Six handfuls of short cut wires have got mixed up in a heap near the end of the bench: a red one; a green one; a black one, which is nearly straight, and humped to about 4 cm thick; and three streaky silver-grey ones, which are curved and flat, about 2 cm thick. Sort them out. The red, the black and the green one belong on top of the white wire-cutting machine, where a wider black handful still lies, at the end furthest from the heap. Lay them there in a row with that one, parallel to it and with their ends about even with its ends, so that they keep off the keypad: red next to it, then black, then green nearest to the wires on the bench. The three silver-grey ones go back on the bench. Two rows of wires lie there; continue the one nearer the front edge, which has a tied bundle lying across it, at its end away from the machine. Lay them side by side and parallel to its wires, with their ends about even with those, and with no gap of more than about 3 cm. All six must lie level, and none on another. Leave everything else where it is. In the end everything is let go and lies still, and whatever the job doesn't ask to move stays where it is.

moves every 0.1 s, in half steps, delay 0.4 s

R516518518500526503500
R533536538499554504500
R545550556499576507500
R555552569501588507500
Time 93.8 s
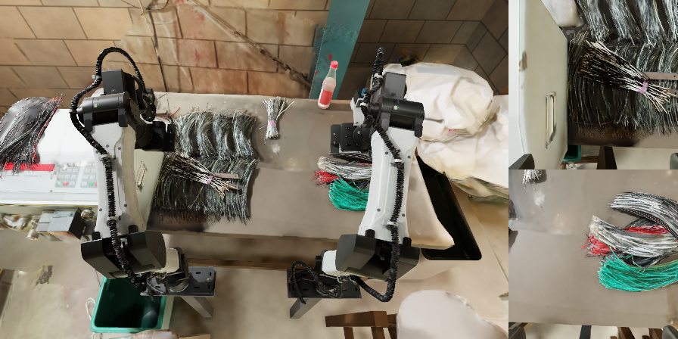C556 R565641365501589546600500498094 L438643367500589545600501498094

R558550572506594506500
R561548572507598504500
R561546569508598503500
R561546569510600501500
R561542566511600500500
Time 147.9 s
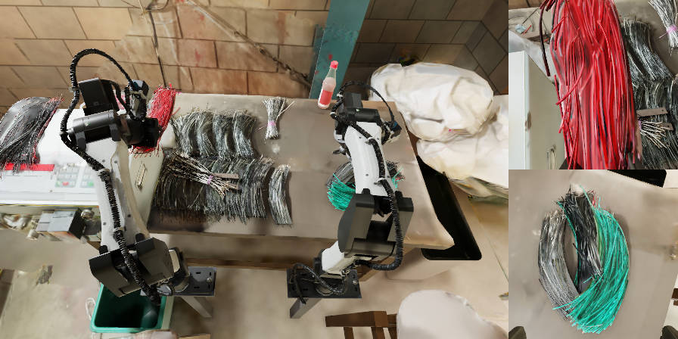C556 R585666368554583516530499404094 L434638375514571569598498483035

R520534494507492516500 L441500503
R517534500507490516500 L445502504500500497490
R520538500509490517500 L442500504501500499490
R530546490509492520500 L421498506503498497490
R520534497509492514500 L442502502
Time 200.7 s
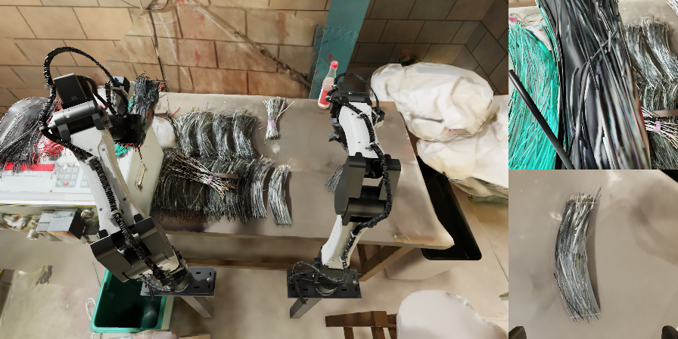C556 R583674386548587510546485413093 L424637377510572569599499486040

R493542518489494511500 L432514506499502493490
R487524504492494509500 L436514505499502493490
R487518504493494507500 L460516500499504493490
R489518503493496507500 L472514497499504493490
R489518503493496507500 L479512499499504493490
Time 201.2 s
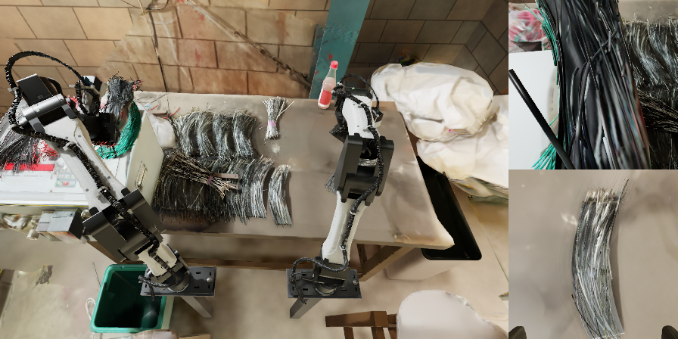C556 R587686396540591504545484412093 L406638379506572569600500491040

R490518501492496506500 L476510499499502493490
R492518497492496506500 L477514500497502492490
R493512496494498503500 L483518497497502489490
R496504496 L489516497497502489490
L490516496499502490490
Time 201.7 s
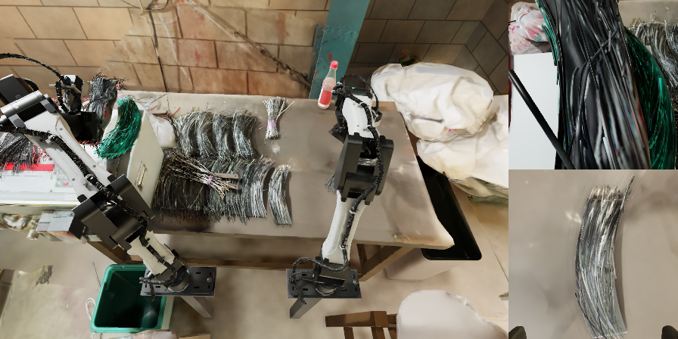C556 R586686397538592504547484413093 L395639380504572569600501493040

L492514497499502490490
L492514497499502490490
L493514499499502490490
L499514496499504490490
L504514496499504490490
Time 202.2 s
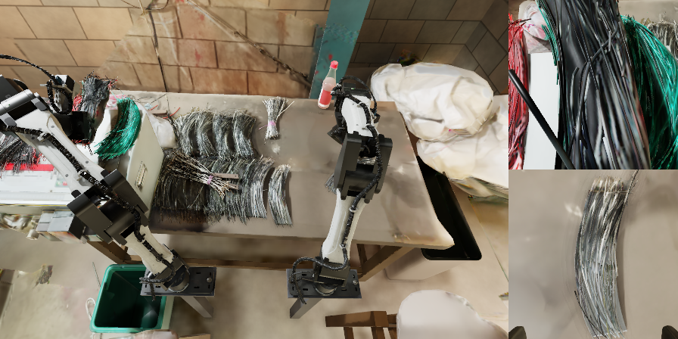C556 R586688397537593502548483414093 L390639381503572569600501495040

L507512496499504490490
L508512494499504490490
L508512494499504490490
L507514496497504489490
L507512496497502492490
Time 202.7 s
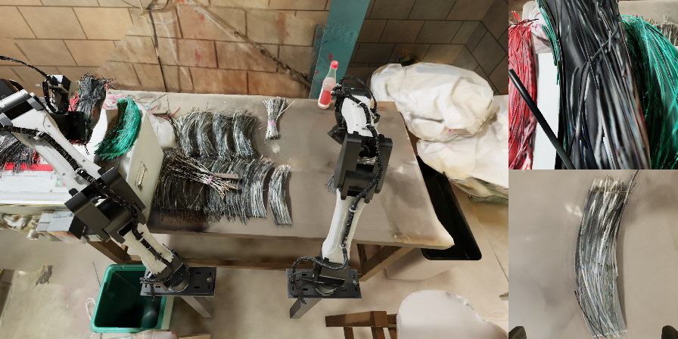C556 R586688397537593502548483414093 L388639381503572570600501495040

L506510497497502494490
L506504497
L504502499
hold
hold
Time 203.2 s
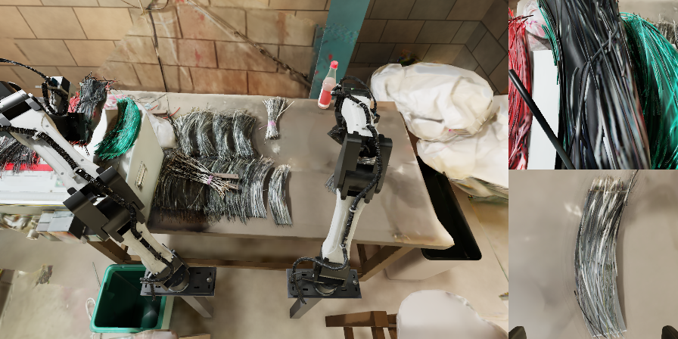C556 R586688397537593502548483414093 L388640381506572569600498494040

hold
R511516500500502511500 L477520509501498499490
R520536500499504524500 L456538516
R520542500499504527500 L449544520503498500490
R525560503497504537493 L455562520
R521578507496502544493 L469570517504500504490
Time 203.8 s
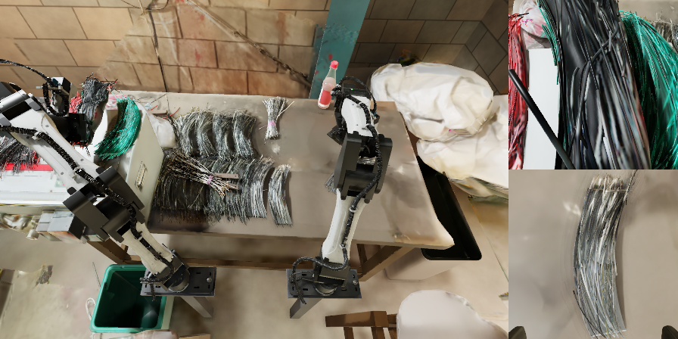C556 R586689397536593501548482414093 L389641380507572569600497493040

R520596511497500548492 L482558513506502506490
R521598515500500548495 L486534511509502508490
R511566525506498537500 L487508510509500511490
R502566530510496524500 L494508503504500507490
R496570533511494514500 L496506499
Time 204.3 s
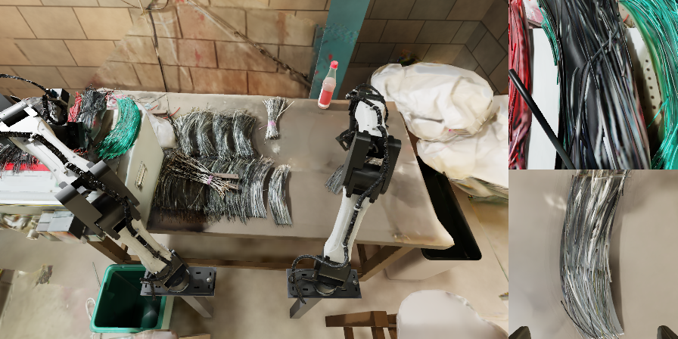C556 R591697393519598496546488412086 L383652382509573567600493495040

R496560530511494508500 L499506496
R494564520504496507500 L499506496
R494558517504496507500 L499508496
R497544517504498504500 L500506494497498503518
R496534513503498506500 L500506494496498501518
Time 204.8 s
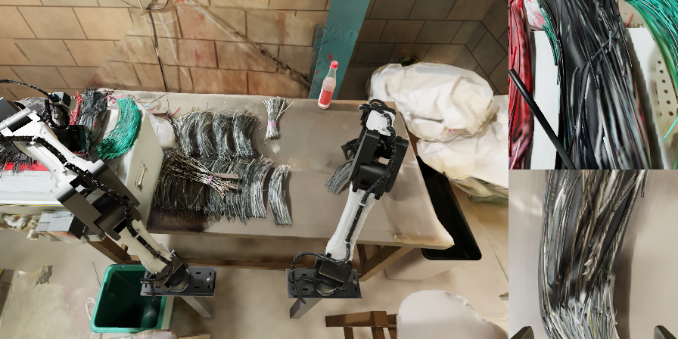C556 R594710393503600496546495411083 L382654384508570571600495493040

R494526514503498506500 L500506494496496501513
R494526511503498506500 L500506494
R494526511503498506500 L500506494
R494526509501498504500 L499506496
R494522506 L499476493497498500500
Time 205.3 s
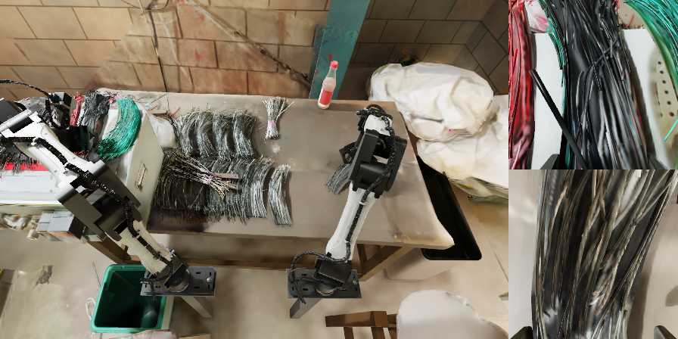C556 R594714394503600497546496411083 L382654384508570571600497493057

R496514504 L500446489
R497504503 L500440489
R500502503501498501492 L508436480500498497500
R500502500500500500492 L518462470497500492500
R500502500499500501484 L524468465497500489500
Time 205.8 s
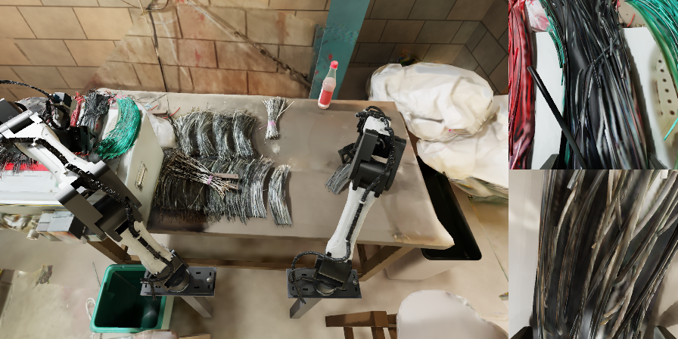C556 R594717395501600498547497412082 L382653383506570571600498493057

R500500497497500500484 L520470474500502492500
R501500496497500500484 L525464477503504494500
R501500496497500500484 L530462479504504496500
R503500494496500499484 L532458479506504497500
R503500494496500499484 L530456481507504499500
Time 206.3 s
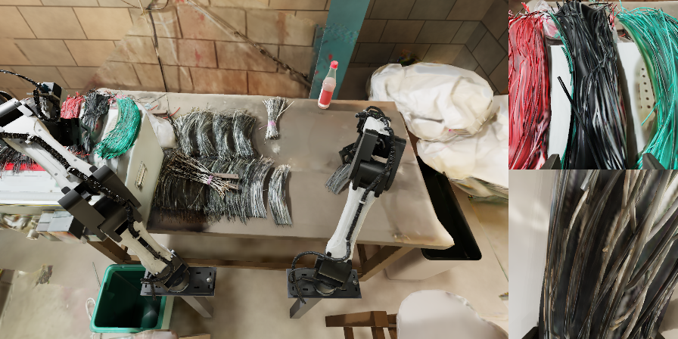C556 R594718396500600499547499412062 L382643379504570571600498496057

R503500494496500499484 L527458484508506500500
R503500494497500497492 L524462487507506499500
R503500494499500499492 L524466487507506499500
R503500494499500499492 L525464489507506499500
R501500496 L524466490507506499500
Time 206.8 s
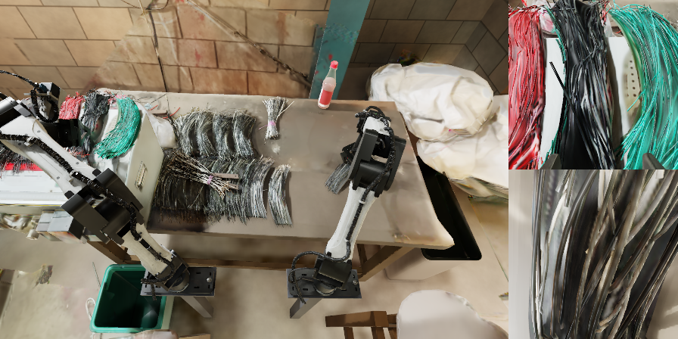C556 R594718396500600499547500412049 L385640376504571570600497496057

R501500496 L521468493508506497500
R501500496 L517472497508506497500
R501500496 L516474499508504497500
R501500496 L514474500507504499500
R501500496 L514474500508506500500
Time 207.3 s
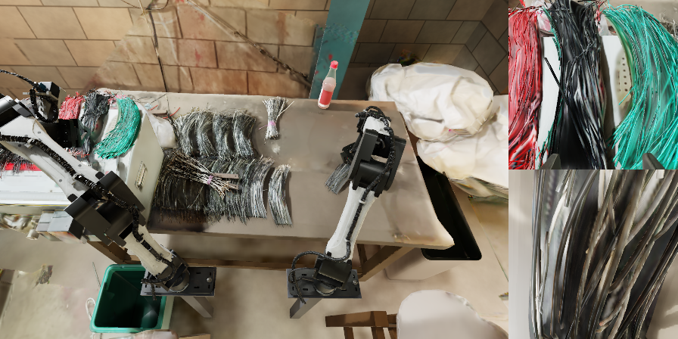C556 R594718396500600499547499412049 L387638373504571570600498496057

R501500496 L513478501507504499500
L510486499504504499500
R501500496 L506494500
R501500496
hold
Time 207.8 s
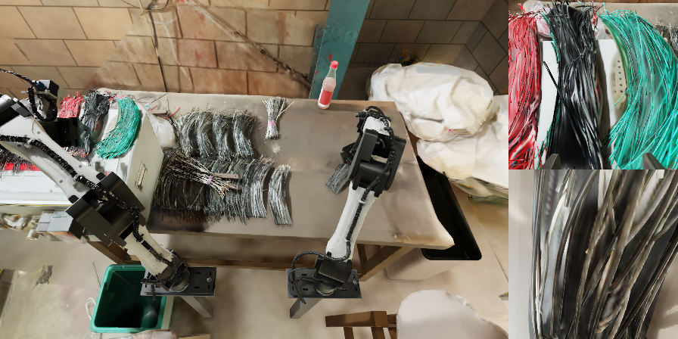C556 R594718396500600499548499412050 L388635373506569572600497495057

R500500497 L497504500
L496504501
R501500496 L496504501
R501500496 L496504501
L496504501
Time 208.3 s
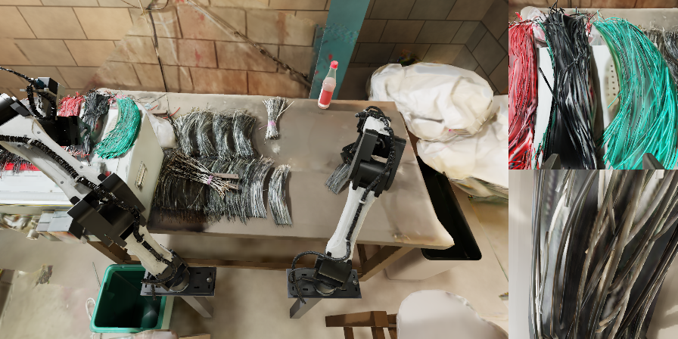C556 R594718396500600499548499412050 L389634373507568573600497494057

R500500497 L496504501
L496504501
L496504501
L496504501
L497504500
L499504501
R494454494 L517482463497486500518
R489408492 L535460425494474503518
R455388480499488499490 L553440389492464503528
R424372483507474501490 L572430371490458501519
R387388484517454503490 L556458406489468497510
R361418475518438507490 L532490448489480494500
R357452468517428508490 L510514479489488492500
R361472478518424510490 L499522487490490490500
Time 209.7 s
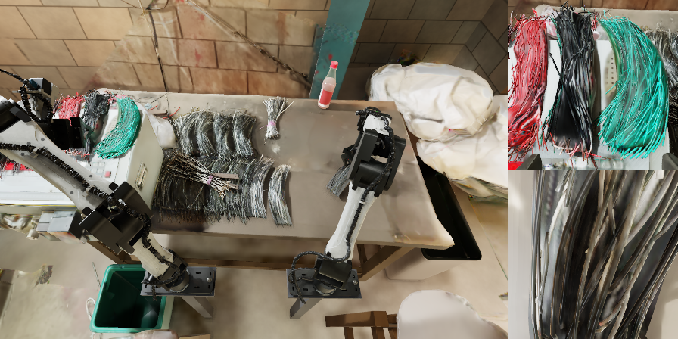C556 R592714391501600490549491413050 L392627363497568573600500504088

R364480489523424511490 L497518492493492493500
R364480498527424513490 L496516493494494494500
R363484499528424514490 L496514493494494494500
R363490499528426517490 L497514494496496496500
R395520512527446518490 L499510499
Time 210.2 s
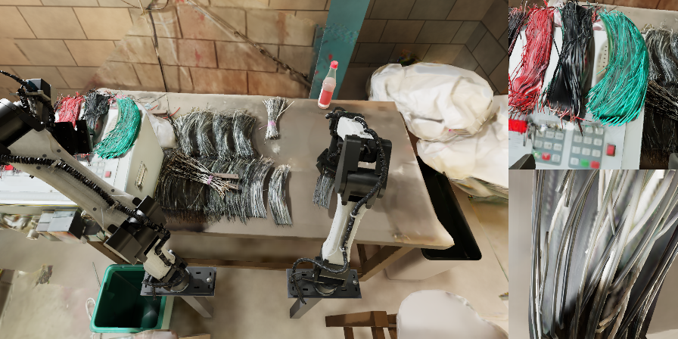C556 R566707378503599486580489441049 L398621355491569572599501512092

R425546527526466517490 L500506500
R452544540526484517490
R462536550524494518490
R466520551523496517490
R466512543517496517490
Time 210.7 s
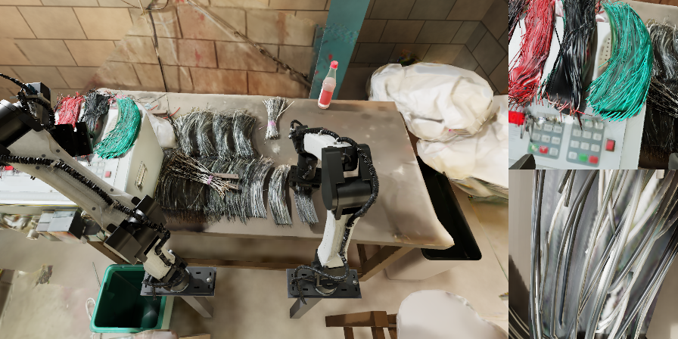C556 R545712368507599488598491483049 L398623354490572569599499515092

R468508533514496517490
R468506530513498516490
R473506527511498517516
R477506526511498517516
R477506526510498516512
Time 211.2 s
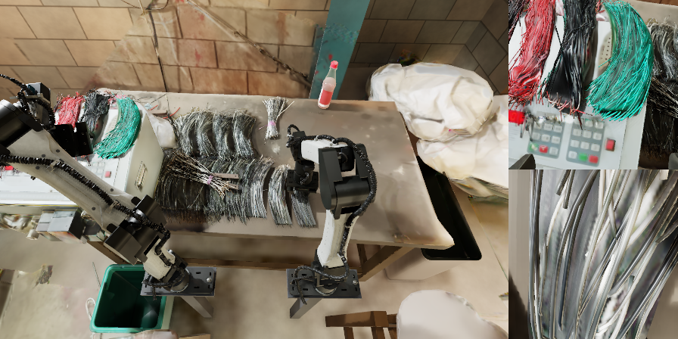C556 R544717370506600493599493486050 L398623354490572569599498515092

R476506524510498516500
R475508523510500516500
R475508523510500516500
R475460523510500516500
R476412521511500517500
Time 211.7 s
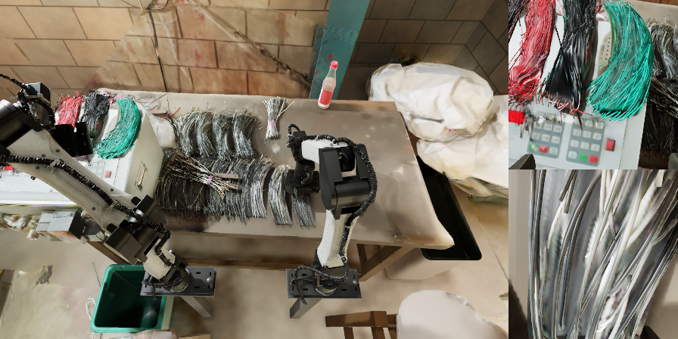C556 R544717370507600494599492487064 L398623354490572569599498515092

R485368516524498515510
R496328507537498514510
R510312490548496511515
R518314479551494508510
R528328472550494504516
R532340465547494501511
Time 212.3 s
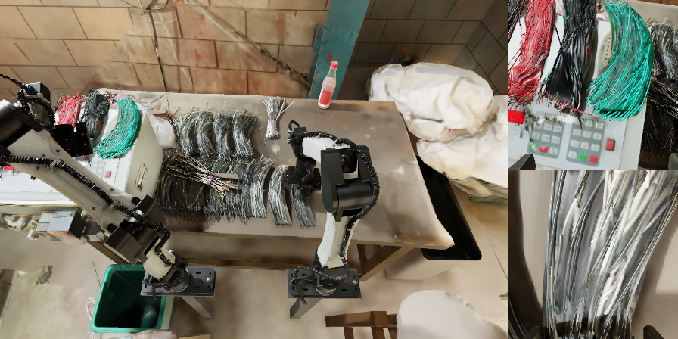C556 R544710371506600497599494488071 L398623354490572569599498515092

R521386479534494503506
R508424494524496504500
R499454507516496504500
R494462514514498506500
R494462517517498506500
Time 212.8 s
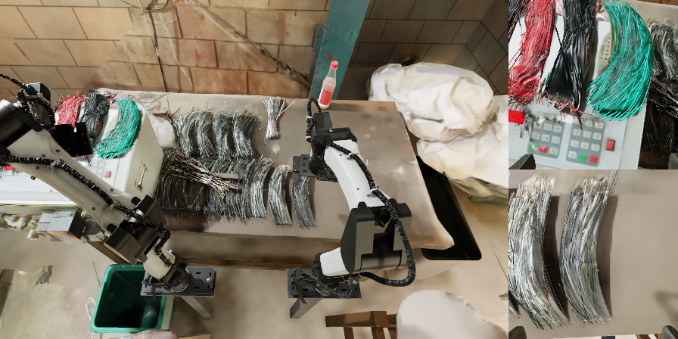C556 R549680365505597524599498490093 L398623354490572569599498515093

R494462520517500506500
R493464518516500507500
R494470514514500506500
R494480509511500506500
R494490506506498506500
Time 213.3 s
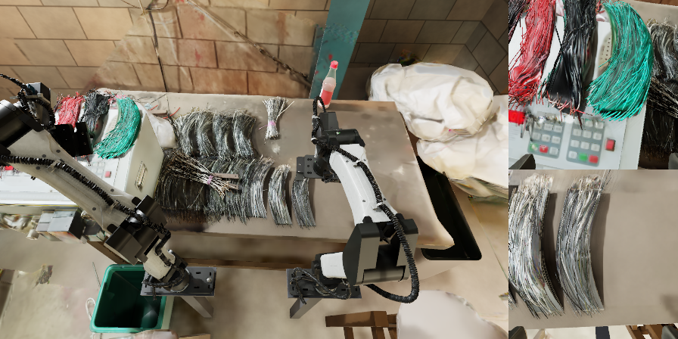C556 R550676363505596526600497492093 L398623354490571569599499515093

R494498506
R496500507
R496500507
R497500506
R499500507
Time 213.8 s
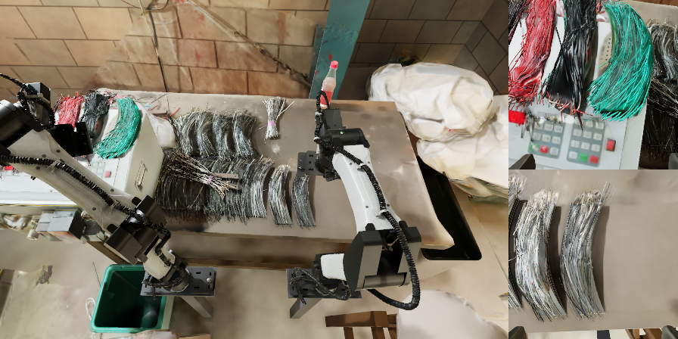C556 R550672364504595532600499491093 L398623354490571569599499515093

R499502504
hold
R500504500
R500504500
R500504500
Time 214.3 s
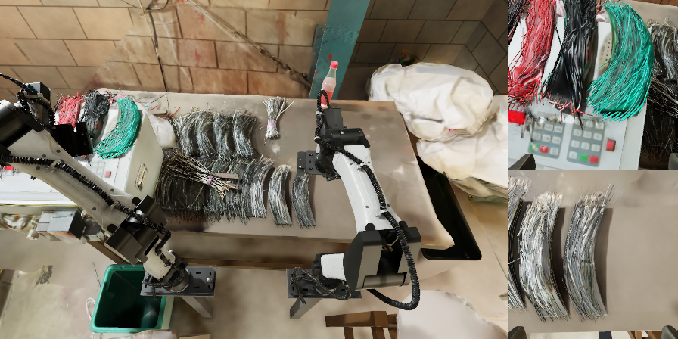C556 R549672364503595533600500492093 L398623354490571569599499515093

R500504500
hold
hold
hold
hold
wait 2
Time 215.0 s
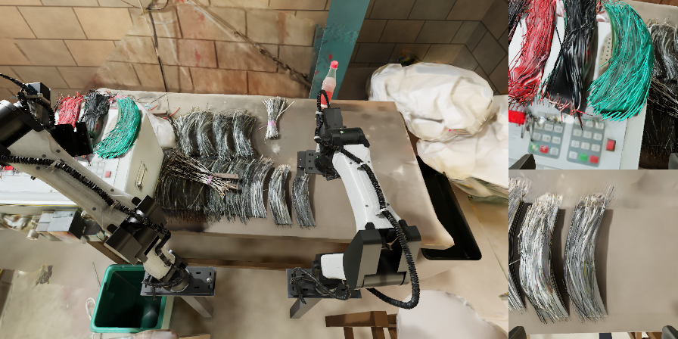C556 R549672365503595532600500492093 L398623354490571569599499515093

hold
hold
hold
hold
hold
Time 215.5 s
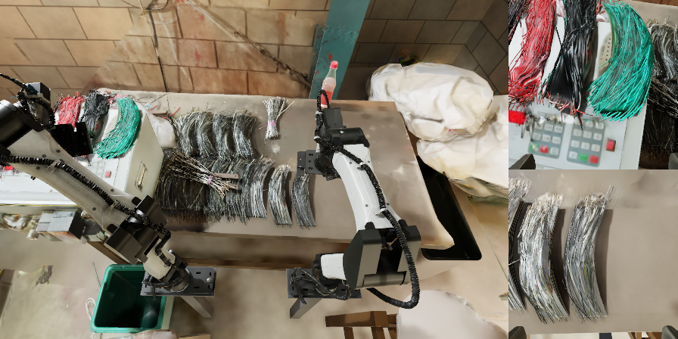C556 R549672365503595532600500492093 L398623354490571569599499515093

hold
hold
hold
hold
hold
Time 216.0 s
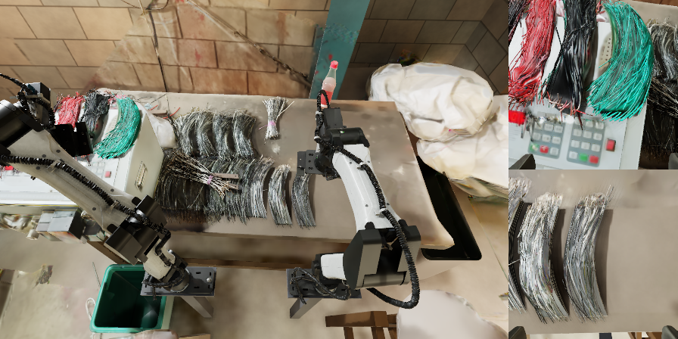C556 R549672365503595532600500492093 L398623354490571569599499515093

done
